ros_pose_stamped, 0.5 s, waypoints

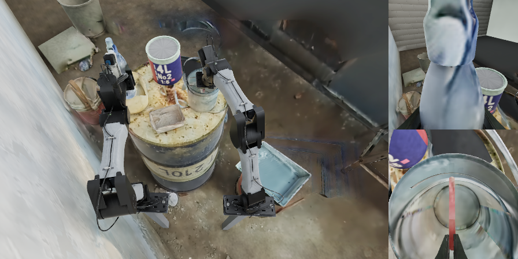R 496 -26 1040, 46 14 -88, 12 -99 -9, 7. L 411 296 1223, 98 17 -10, 17 -98 0, 61. Camera -181 -3 1861, 47 2 -88, 3 -100 0
right_pose: {position: {x: 0.4957, y: -0.0260, z: 1.0405}, orientation: {x: -0.968, y: -0.050, z: -0.239, w: 0.061}}
right_gripper: {position: 0.0065}
left_pose: {position: {x: 0.4105, y: 0.2958, z: 1.2227}, orientation: {x: -0.739, y: -0.065, z: -0.668, w: 0.058}}
left_gripper: {position: 0.0613}

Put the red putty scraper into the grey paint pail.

right_pose: {position: {x: 0.5121, y: -0.0255, z: 1.0209}, orientation: {x: -0.975, y: -0.054, z: -0.205, w: 0.068}}
right_gripper: {position: 0.0000}
left_pose: {position: {x: 0.4104, y: 0.2957, z: 1.2228}, orientation: {x: -0.739, y: -0.065, z: -0.669, w: 0.058}}
left_gripper: {position: 0.0218}
